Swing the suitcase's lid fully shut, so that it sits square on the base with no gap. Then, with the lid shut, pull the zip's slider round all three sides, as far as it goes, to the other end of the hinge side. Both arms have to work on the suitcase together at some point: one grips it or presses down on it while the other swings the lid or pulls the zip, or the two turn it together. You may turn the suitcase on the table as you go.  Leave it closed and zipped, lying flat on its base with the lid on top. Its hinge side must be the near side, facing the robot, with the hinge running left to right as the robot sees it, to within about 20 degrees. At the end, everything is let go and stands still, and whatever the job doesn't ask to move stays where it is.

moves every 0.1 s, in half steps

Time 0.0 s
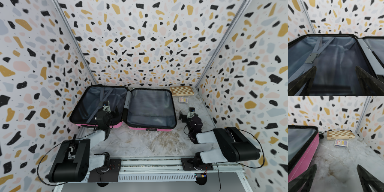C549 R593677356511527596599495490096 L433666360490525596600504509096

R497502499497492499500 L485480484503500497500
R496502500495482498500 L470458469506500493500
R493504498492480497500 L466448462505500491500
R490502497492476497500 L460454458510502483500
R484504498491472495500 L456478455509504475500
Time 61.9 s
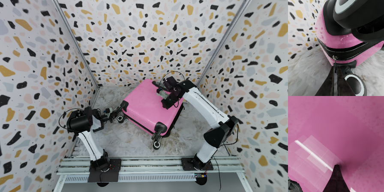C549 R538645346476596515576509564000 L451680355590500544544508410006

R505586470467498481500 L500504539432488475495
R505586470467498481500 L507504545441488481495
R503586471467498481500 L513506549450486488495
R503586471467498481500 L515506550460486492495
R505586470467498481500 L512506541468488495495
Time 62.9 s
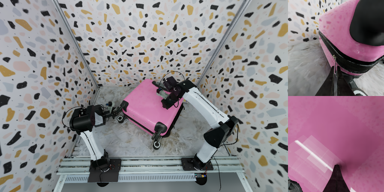C549 R538645346476596515576509564000 L455680363589505544544481413006

R503586471467498481500 L514508529490494502495
R503586471467498481500 L510508524490494502495
R505586470467498481500 L506508519492494501495
R505586470467498481500 L505508517492494501495
R505586470467498481500 L504508516492494501495
R503586471467498481500 L504508516492494501495
R503586471467498481500 L504508516492494501495
R505586470467498481500 L504508516492494501495
R505586470467498481500 L504508516492494501495
R505586470467498481500 L511510528490498502495
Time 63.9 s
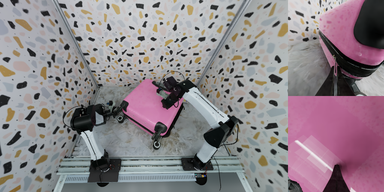C549 R538645346476596515576509564000 L456680364590505544544480413006

R503586471467498481500 L515512539490502502495
R505586470467498481500 L528514560489506504495
R505586470467498481500 L535514572491510506495
R503586471467498481500 L543516582488510507495
R503586471467498481500 L547518585484508508495
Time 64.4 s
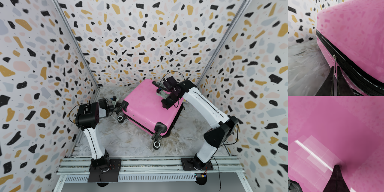C549 R538645346476596515576509564000 L462680374594506534534477409006

R505586470467498481500 L537518567484502508495
R503586471467498481500 L538520569481498512495
R503586471467498481500 L544520573479496513495
R505586470467498481500 L540520568482494514495
R505586470467498481500 L544522573480492514495
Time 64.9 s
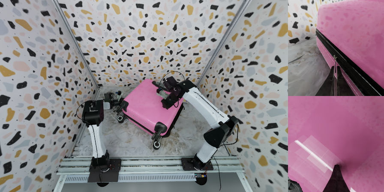C549 R538645346476596515576509564000 L469680386596510528529471409006

R505586470467498481500 L548522578478492515495
R503586471467498481500 L543522571480492514495
R505586470467498481500 L547524574480490514495
R505586470467498481500 L552524576478490515495
R503586471467498481500 L547524570482490514495
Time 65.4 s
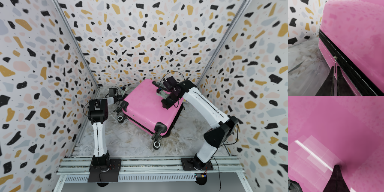C549 R538645346476596515576509564000 L476679397596515524528464411006

R505586470467498481500 L551526574480486514495
R505586470467498481500 L551526574478484515495
R505586470467498481500 L549528569480484514495
R505586470467498481500 L545528566479480513495
R503586471467498481500 L541530559480478510495
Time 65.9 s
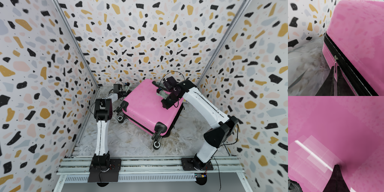C549 R538645346476596515576509564000 L483678408595519525531459414005

R503586471467498481500 L540530557480478508495
R505586470467498481500 L536530552481478507495
R505586470467498481500 L531532546481478507495
R503586471467498481500 L525534535483482507495
R503586471467498481500 L521534532485482506495
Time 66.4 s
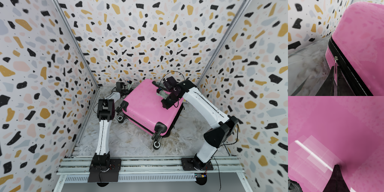C549 R538645346476596515576509564000 L487678414593521529536456418005

R505586470467498481500 L521534531485482506495
R505586470467498481500 L523534532485480506495
R505586470467498481500 L524534533485480506495
R503586471467498481500 L524536533487478505495
R505586470467498481500 L520536529487480505495
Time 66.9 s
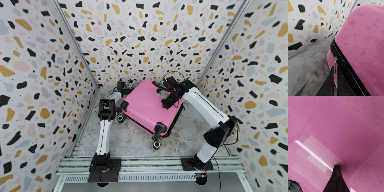C549 R538645346476596515576509564000 L490677416592522533540455420005

R503586471467498481500 L516536524487482505495
R503586471467498481500 L514536520489486504495
R505586470467498481500 L513538516489486504495
R505586470467498481500 L511538517489488504495
R505586470467498481500 L511538517489488504495
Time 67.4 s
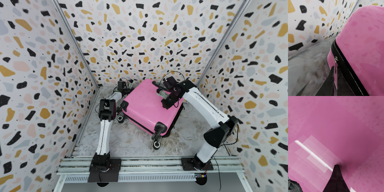C549 R538645346476596515576509564000 L490677417591523534541455421005

R503586471467498481500 L510538515489488504495
R505586470467498481500 L510538515489488504495
R505586470467498481500 L510538515489488504495
R505562479475498486500 L509532512493492503514
R506538487486498491500 L506526510494494502500
R509514496491500495500 L503520507498498501507
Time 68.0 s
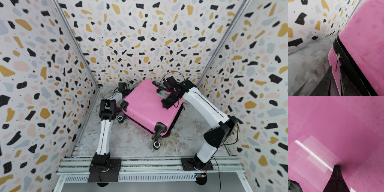C549 R538645346476596515576509564000 L491683417591525534542450424017

R515494505496500500500 L497488508508502499500
R520474513499498503500 L483452511516500498504
R519454527502498510500 L478436509521502498500
R524456538505494517500 L460424503521500498500
R530472542500492522500 L447410497523500497500
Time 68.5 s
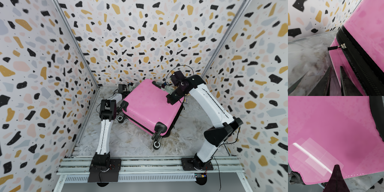C549 R546635351475594521578507562000 L488688414591528531542445427020

R534492542497488525500 L439382488527498502500
R533496545498486527500 L438350486536498505500
R507502529498484522500 L459348495540498503500
R488504520497484520500 L475362501540500503500
R490506523500484522500 L479374491537498507500
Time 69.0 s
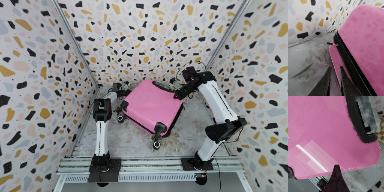C549 R556632357467592523576511563000 L479678410590529534544449426020

R503504535501484525500 L473380476534496510500
R518504546502488527500 L464366469536494514500
R522506551505488528500 L459346473543490515500
R515508550505484528500 L459344473546488518500
R513508549507482529500 L461354466544486519500
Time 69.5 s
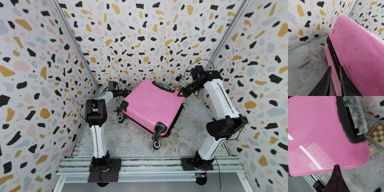C549 R565632363459588524574517565000 L475665400587531537548457424020

R498506539506484526500 L469386482539488517500
R502508538507486528500 L472396479537488518494
R504508543509486529500 L473398470535488518494
R514508551513486532500 L471392453534486521500
R508508546510488526500 L474392472534488516500
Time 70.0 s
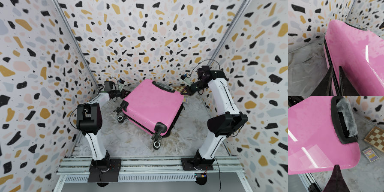C549 R573633369451583526571521567000 L472656390583536543554466423015

R505510545511486528500 L477390468539488517500
R506508547514484529500 L478402461538488519500
R514510551514484531500 L480410443534486521500
R509510544511488528500 L482410466535488518500
R508516542511488528500 L488410459535490518494
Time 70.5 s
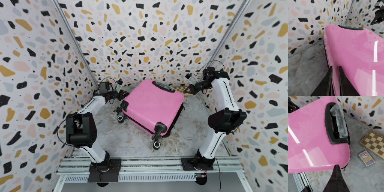C549 R580635375443577529567524570000 L470646379578538550560478423013

R505518541513486532500 L493420449532490520494
R512522547516486535500 L494426431530490521500
R507520540512488530500 L494424453530492516500
R507522540514488529500 L499424453533492517500
R502524538514486531500 L501438448533490517500
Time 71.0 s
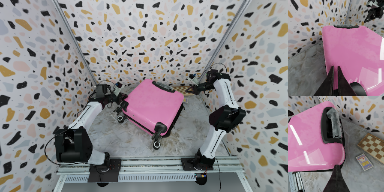C549 R586639380435570531563526573000 L470641366573542554564487424008

R508526542516486535500 L502446428530490521500
R504524537513488532500 L500440451530492516500
R506528536513488532500 L497438454534490516500
R503526535515488533500 L497454449533490517500
R505528539518486536500 L501466431533490517500
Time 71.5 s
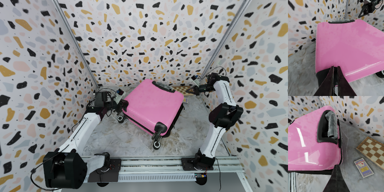C549 R590644384427561532557529577000 L472641351568546557565497424008

R502522532514490531500 L498452456534492515500
R494528528514488531500 L495460461534490515492
R486530525515488533500 L495476459534490515492
R484540524515486537500 L495492444532490515500
R484558524509486539500 L493496449536490516500
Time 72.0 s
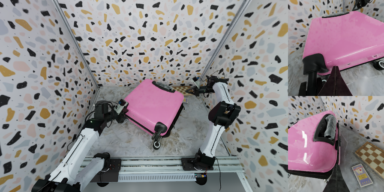C549 R592649388420550532550527582000 L473646336564548560565507425000

R483566522507486540500 L489498461538488515500
R479562517507486538500 L489506472536488514500
R478540511507488534500 L489486494534488510500
R477530507506490532500 L487474510536488509500
R476524505504492531500 L486468519537486507500
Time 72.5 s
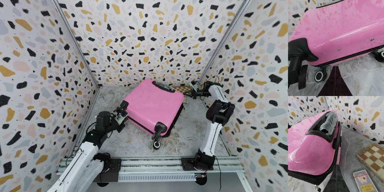C549 R591659390413541528542529586000 L472657327558552563566515426000

R476522505501492530500 L486474519537488507500
R476524505498494529500 L488470518536488505500
R476522505498494527500 L490460523536488503500
R477516503497496525500 L492452524535490501500
R479514502499496524500 L492450524534490499500
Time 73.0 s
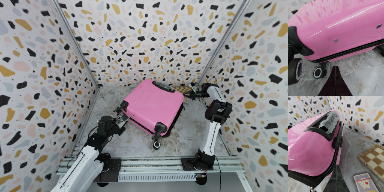C549 R590662391411536526538529588000 L471664325554553565567520428000

R480514504497496525500 L492450524534490499500
R480516504497496525500 L494452522532492500500
R478518504495496526500 L494450524532492500500
R479514502494498524500 L493444526532492498500
R479506502495498521500 L496440527533492496500
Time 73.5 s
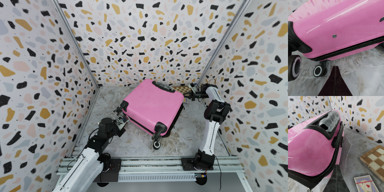C549 R590664391409534525535529589000 L471666324552553567567523430000

R481504501495500521500 L496436527531494496500
R481504501495500519500 L498436527530494495500
R482504503495500519500 L498434527530494495500
R482504503495500519500 L498434527530494495500
R482506503495500519500 L499440524528494495500
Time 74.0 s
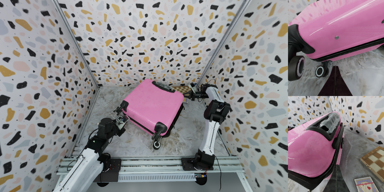C549 R589664391408531525534530589000 L470664326551550570568527432000

R486508501495500515500 L500450522522496496500
R489504500496500510500 L502464516516498496500
R495500498498500505500 L500478511508498499500
L500484506
L501490504
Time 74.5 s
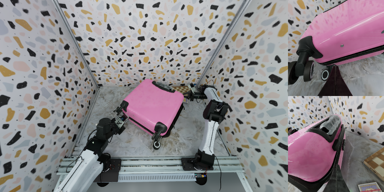C549 R587664391406526524532534588000 L470659328550543575570532436000

L503494501
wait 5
L499504498
L499504498
L499504498
L499504498
L499504498
L499504498
hold
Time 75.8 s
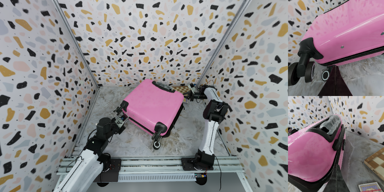C549 R587664391406526524532534588000 L470658328550542575569532436000

hold
hold
hold
R490502497497500493500 L508504510
R481502495497500486500 L515506522
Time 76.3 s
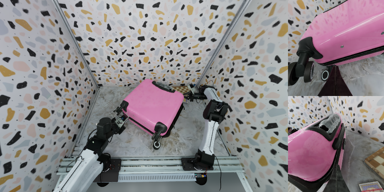C549 R587667390407527523532537587000 L471659328550544574569531435000

R473500496497500482500 L521508532
R468478502506498476500 L522500539506498498500
R468468506511500474500 L523486542511498496500
R472472507509500473500 L522478545515498494500
R474476500502500482500 L518464540519498494500
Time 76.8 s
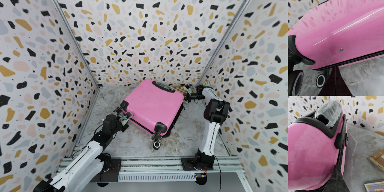C549 R582669388411540521536535586000 L475665333551548572568528433000

R467478492493498494500 L513450533523498493500
R458478469487496505500 L507436529527500492500
R449476447482494514500 L502430533528502489500
R450476419485494521500 L486448536522508491500
R454476400489496526500 L476460537519514494500
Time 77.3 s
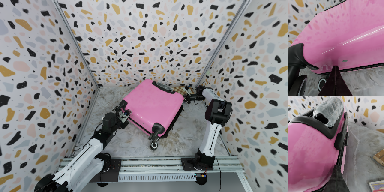C549 R580669383411541521537537585000 L472661338549543576571530436000

R458474398492496529500 L480458536519520494500
R457470403498498529500 L492458533519532494500
R460466410504498526500 L499464530517540495500
R462464416507498523500 L506466526515542494500
R459462417507498519500 L510468526512546491500
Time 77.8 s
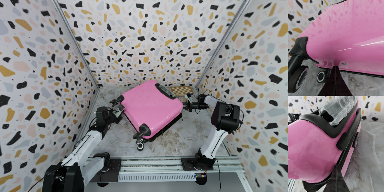C549 R577670364408533521534543584000 L462661347552544573569529434000

R456462416508498516500 L512472525507548486500
R459462424508498516500 L517474521505548485500
R455462425505498513500 L519476520497548477500
R453464426506498510500 L522480517491548471500
R459466441506498510500 L527482509492542473500
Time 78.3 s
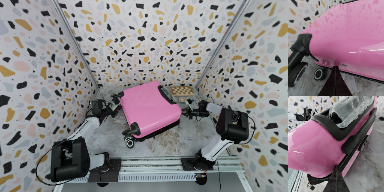C549 R572668348407530523534541585000 L457661356564544563562519423000

R458466443505498507500 L528482506486538471500
R455470447504498505500 L530484505479534468500
R449472436503498501500 L529486514469532461500
R443472432502496499500 L529488519465528460500
R439472434502494495500 L533488519460526460500
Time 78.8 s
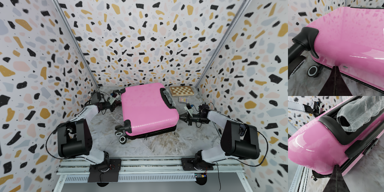C549 R566666336409534523536539585000 L455660366574544550557499418000

R440474436505496491500 L537490518455524458500
R436476435509496486500 L544492519458522459500
R434478436514496481500 L551494521459520461500
R449480458512498487500 L552494505465518466500
R448480467518500484500 L559494509470518469500
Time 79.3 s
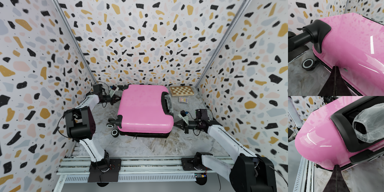C549 R554664321413544521537530588000 L455660377581543540553477418000

R445480470523502482500 L565496513474520472500
R453480478525502486500 L563496507479520474500
R449476479528504489500 L573498510483522472500
R446474489530510488500 L576498508483522472500
R435468489535512490500 L580498518484524472500
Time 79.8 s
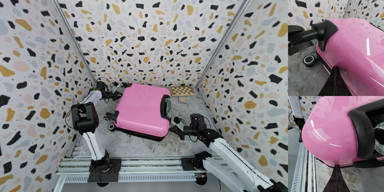C549 R544664310419553523535514593000 L458660386583541536550471418000

R432460492535516497500 L588500517488528470500
R439456505529526503500 L590500510492530469500
R439450515526532511500 L588500504495530470500
R439448520521538515500 L586500500499532470500
R438444522519542520500 L590500499502532473500
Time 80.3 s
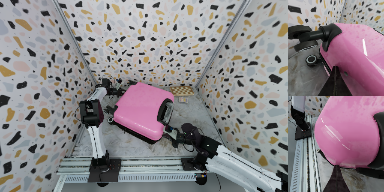C549 R532664301424558530538502592000 L466660395589535530541471413000

R436442523516546524500 L595500497509536473500
R432440525513550527500 L597500496514536475500
R430436525510554530500 L601500490524540480500
R429430528511558532500 L602502485530540484500
R436416534512556536500 L596500481529538486500
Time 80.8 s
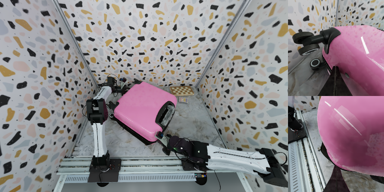C549 R523670294435564541551498586000 L475660401592529525530484406000

R443408540512552541500 L589502475526536485500
R455404544512542542500 L576504470516530485500
R463404547512534542500 L565504463505528485500
R494410533511526534500 L530502473501520487500
R522416517511520523500 L502500482501514491500
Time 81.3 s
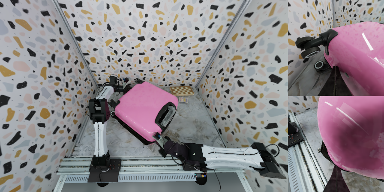C549 R521670294439564547560498580000 L478659403593527524526497403000

R542424507510518515500 L481500490502508493500
R559432507503508507500 L460490492501502497500
R569446511496498500500 L444484494501494502500
R568452514493492498500 L437484497500490504500
R563450524494490496514 L443472486497490510500
